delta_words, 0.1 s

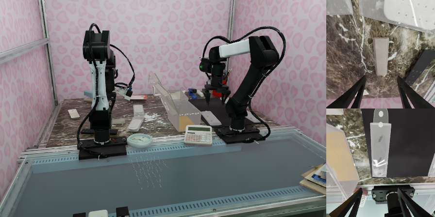R 257 409 1274, 0 100 -1, 98 0 17, 74. L -266 440 1290, 0 100 -1, 12 -1 -99, 65. Camera 520, 0 32 95, 100 0 0

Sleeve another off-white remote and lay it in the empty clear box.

R left 8 down 15 away 7 tipaway 3 cw 1 tipleft 1 open 1 L right 3 down 14 away 10 tipaway 2 open 1
